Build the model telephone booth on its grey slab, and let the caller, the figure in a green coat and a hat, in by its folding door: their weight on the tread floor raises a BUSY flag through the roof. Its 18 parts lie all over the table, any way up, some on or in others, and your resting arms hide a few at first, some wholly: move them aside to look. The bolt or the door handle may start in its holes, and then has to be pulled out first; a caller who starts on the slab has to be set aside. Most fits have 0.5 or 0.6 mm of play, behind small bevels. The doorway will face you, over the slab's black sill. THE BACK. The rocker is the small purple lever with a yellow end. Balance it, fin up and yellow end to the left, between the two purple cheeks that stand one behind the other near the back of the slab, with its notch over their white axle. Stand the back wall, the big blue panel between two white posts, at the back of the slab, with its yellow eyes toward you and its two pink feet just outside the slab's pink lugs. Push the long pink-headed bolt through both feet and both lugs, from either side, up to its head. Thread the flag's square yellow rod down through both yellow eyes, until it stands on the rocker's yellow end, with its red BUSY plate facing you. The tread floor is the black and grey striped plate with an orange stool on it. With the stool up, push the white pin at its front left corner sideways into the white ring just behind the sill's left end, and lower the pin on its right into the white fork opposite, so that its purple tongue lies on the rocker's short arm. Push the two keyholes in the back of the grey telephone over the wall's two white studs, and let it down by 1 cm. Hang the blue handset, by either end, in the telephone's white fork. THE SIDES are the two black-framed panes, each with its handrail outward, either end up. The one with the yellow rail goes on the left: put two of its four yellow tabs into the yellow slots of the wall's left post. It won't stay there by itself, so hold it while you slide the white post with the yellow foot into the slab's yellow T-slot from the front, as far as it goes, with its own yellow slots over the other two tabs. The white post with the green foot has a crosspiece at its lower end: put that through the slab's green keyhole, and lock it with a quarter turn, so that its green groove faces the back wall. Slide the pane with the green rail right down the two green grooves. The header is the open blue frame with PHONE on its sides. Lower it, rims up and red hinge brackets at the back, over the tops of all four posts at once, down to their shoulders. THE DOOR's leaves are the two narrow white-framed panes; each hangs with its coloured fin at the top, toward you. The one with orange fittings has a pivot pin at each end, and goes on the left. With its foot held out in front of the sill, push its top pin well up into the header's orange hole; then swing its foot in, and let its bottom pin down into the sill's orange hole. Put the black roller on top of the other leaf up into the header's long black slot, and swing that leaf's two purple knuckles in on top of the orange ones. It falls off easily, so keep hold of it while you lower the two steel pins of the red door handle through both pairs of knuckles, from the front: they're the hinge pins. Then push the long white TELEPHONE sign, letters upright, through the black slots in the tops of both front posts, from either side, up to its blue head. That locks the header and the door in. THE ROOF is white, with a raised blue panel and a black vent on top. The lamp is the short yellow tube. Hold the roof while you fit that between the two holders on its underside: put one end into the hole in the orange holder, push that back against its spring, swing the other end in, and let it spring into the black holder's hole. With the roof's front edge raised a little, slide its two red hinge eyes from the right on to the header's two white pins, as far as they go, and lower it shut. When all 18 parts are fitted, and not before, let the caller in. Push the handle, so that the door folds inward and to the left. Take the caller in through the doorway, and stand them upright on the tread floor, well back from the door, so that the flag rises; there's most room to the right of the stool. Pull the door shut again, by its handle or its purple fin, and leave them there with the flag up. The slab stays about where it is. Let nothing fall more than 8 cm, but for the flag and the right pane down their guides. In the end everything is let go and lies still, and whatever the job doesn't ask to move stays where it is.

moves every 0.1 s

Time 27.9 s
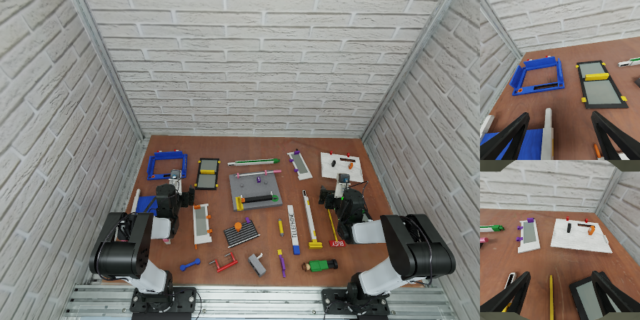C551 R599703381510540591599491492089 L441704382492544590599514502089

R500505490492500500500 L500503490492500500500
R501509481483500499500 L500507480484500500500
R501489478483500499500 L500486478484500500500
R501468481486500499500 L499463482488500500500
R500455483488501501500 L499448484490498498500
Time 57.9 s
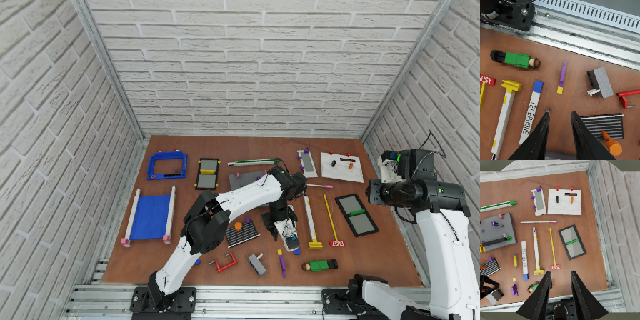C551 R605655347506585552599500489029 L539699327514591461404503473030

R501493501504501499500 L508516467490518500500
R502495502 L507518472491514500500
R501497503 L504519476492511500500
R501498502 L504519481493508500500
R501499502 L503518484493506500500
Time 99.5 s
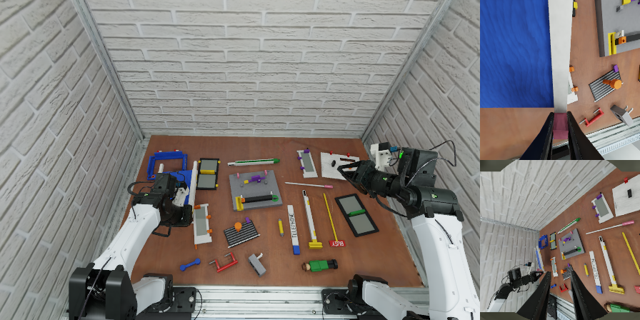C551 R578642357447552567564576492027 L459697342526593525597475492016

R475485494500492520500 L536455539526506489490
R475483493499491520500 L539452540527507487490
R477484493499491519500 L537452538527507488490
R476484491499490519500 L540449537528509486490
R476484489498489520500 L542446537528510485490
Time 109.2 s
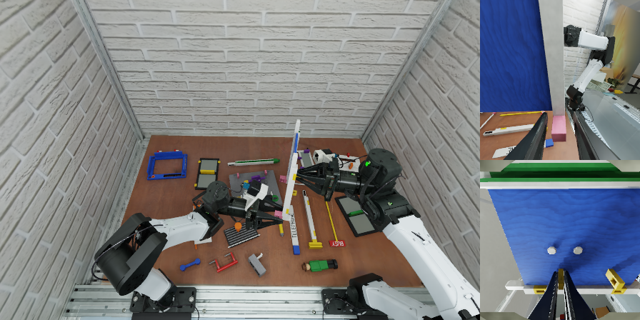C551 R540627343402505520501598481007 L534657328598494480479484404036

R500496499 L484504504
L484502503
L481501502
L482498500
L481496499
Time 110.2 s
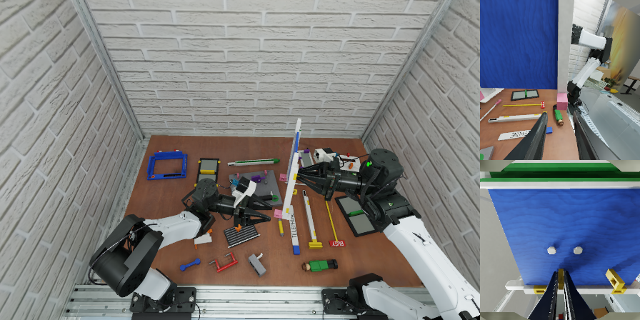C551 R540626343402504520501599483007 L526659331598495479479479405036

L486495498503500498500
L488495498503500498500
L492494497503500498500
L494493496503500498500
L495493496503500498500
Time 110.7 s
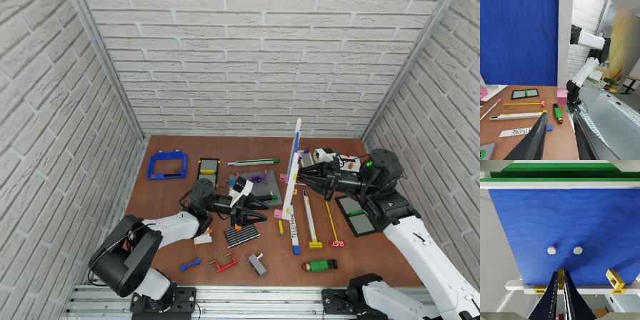C551 R540626343402504520501599483007 L524660332598495479478479405036

L495494497503499498500
L495494497503499498500
L496495498503499498500
L498496500
hold
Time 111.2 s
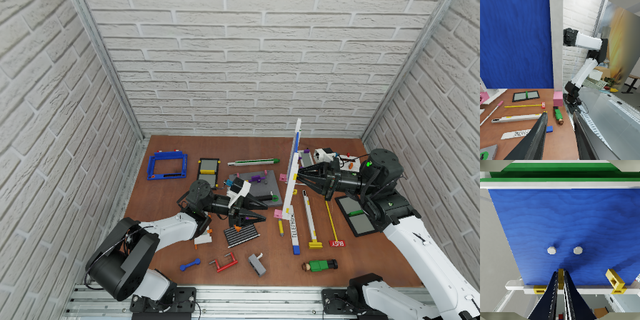C551 R540626343402504520501599483007 L523658331598494479478482404036

hold
hold
hold
R499499516503507499494 L499504513495494503500
R498498531506514499494 L498506526491488506500
R498498532506515499494 L499506526490488506500
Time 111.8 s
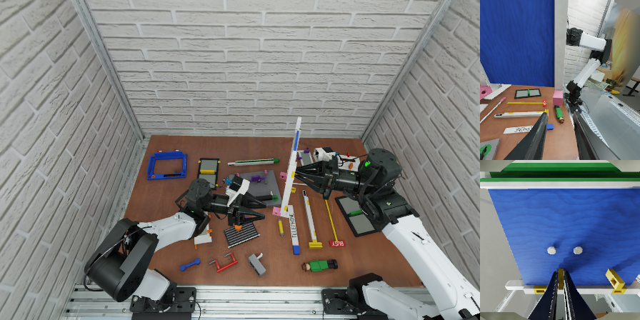C551 R539627346403505525500599484007 L522659333599496484483477404036

R497498540508518499494 L498503532491485506500
R496496545509520499494 L497500537492483506500
R495495543510519499494 L495497537494483506500
R494496547510521499494 L492496539494482506500
R493493549512522499494 L490497539494481507500
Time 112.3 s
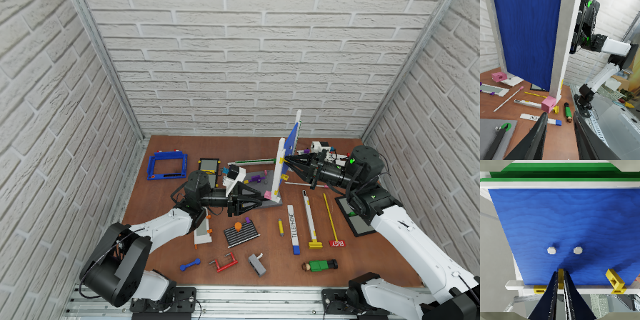C551 R536631360411507544501599486007 L519660345600502503503466406036

R494490546513521499494 L490498537495482506500
R493489548513523499494 L486497537495481507500
R493486549514524500494 L483497538494481508500
R494482543514522500494 L483496534495483507500
R494485544514524500494 L480496533495482508500
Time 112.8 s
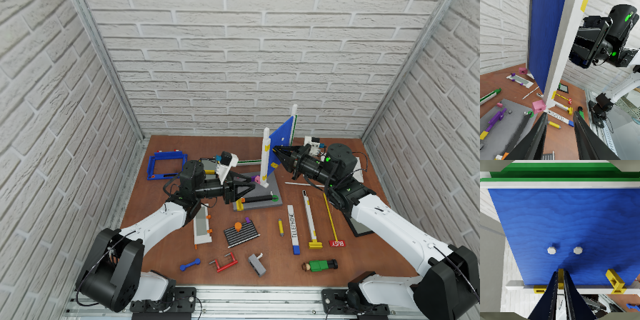C551 R530637375423508564503599490007 L513659358596511525527460413036

R493487545514526500494 L476499532494481510500
R495484539514522501494 L479499526495483509500
R494489539513524501494 L474498526495482510500
R494490539513527501494 L469500525494481511500
R495485531513523502494 L475499521495485509500
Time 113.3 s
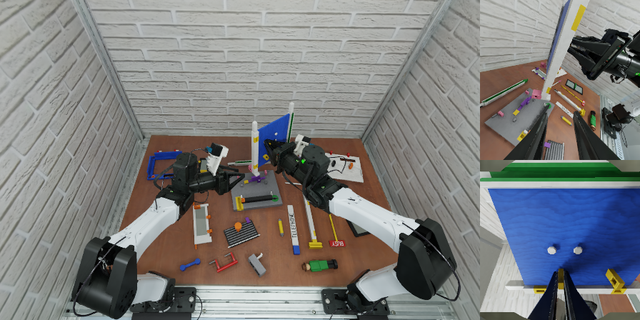C551 R523643387442507581506600496007 L503660368586523545550457425036

R493491528512523502494 L472498519495484510500
R494496528512526502494 L469500516494483511500
R495493525511523502494 L471499514495485510500
R491501520509521502494 L471497511496486510500
R492506517508521502494 L472498508495487510500
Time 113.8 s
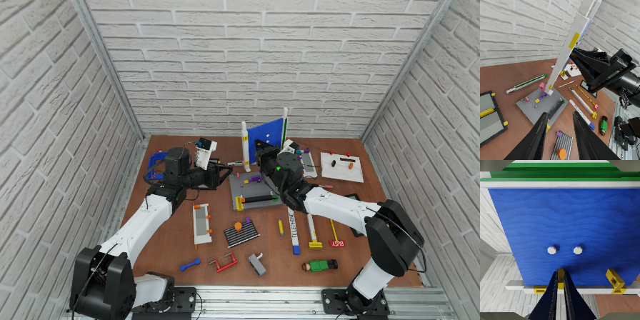C551 R516651394461503592507600500007 L492660373574536557567457440036

R488509517508522502494 L469498507494487511500
R491505513507517502494 L476497505496490508500
R491510509505515501494 L473497502496489509500
R491511506505513500494 L468499500494488511500
R490509506505512501494 L469496500495488511500
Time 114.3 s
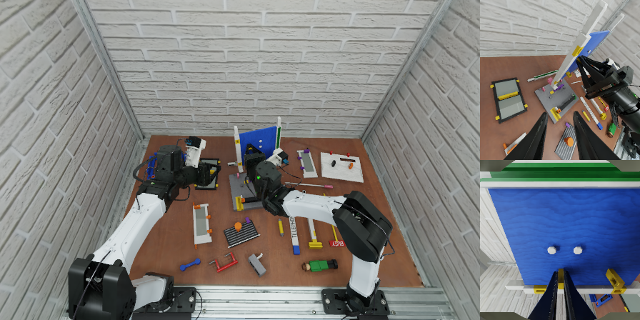C551 R510660396477500597508600502007 L481661374560547564580460455036

R487516503503509499494 L464494497494487512500
R488519502502508498494 L460497492492486513500
R493511503502507499494 L467499492493489512500
R493509503502506499494 L465499488492488513500
R492509502502505498494 L464500484490488513500
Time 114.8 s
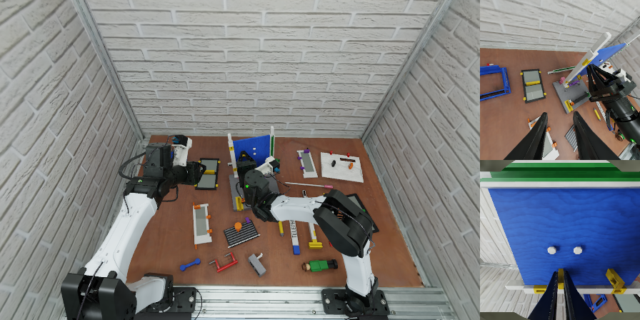C551 R505668396483500598509600502007 L468661372543560568590467472036

R492507503502504498494 L467499485492489512500
R493508502501502498494 L465497481491489512500
R494506503 L464498476490489513500
R496503504 L467497478491490512500
R496505504501501499494 L467496474490490513500
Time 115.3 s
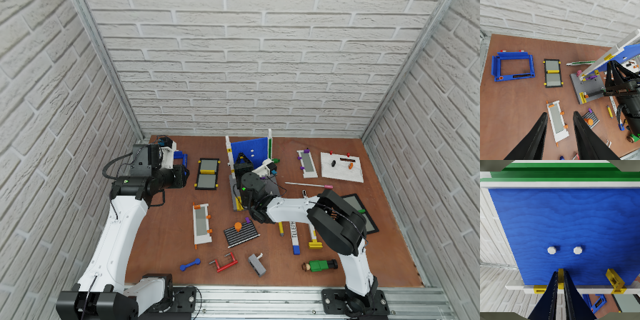C551 R503670395484499599510600502007 L456660366525570567596476489036

R496508503 L466497470489490513500
R497509503501500499494 L468497471489491512500
R497514503 L469495469489491512500
R497517503500500497494 L473495469490492511500
R498521502499500496494 L475494470491493511500
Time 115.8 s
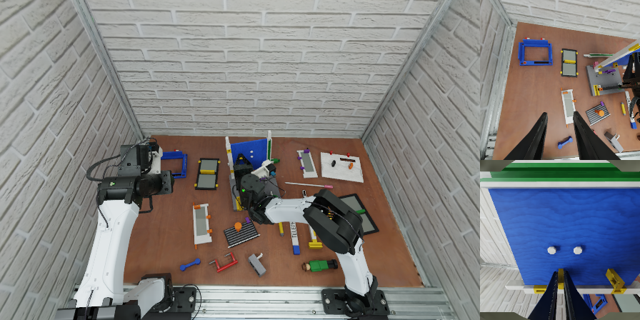C551 R503672396484498599508600503007 L444658356507579560599487504036

R498519502499500495494 L481495477493495509500
R499515502499500496494 L485494480494496507500
R499512502499500496494 L487494483495497506500
R499511501499500496494 L487493484495497506500
R499511501499500496494 L489492486496498506500
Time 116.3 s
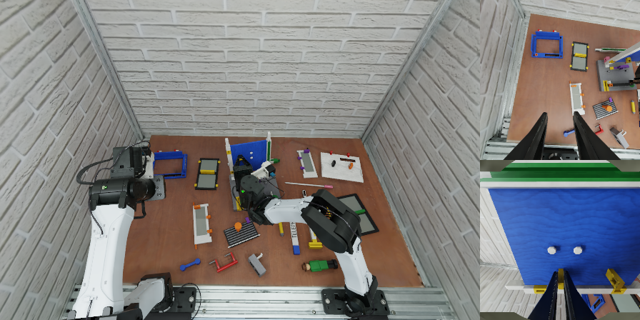C551 R503674396484498599509600503007 L439657350499583556599494511036

R499511501499500496494 L491492488497498505500
R499511501499500496494 L493494491498499504500
R499508501499500497494 L493493493499499504500
R500504501 L493490495500499504500
L493488496501499504500
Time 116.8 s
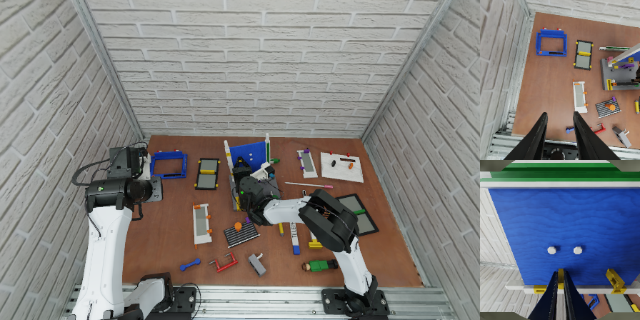C551 R502677396484500599512599502007 L437656348496584555599496514036

L494488496502499503500
L495491496
L497493497
L498495498
L498495498
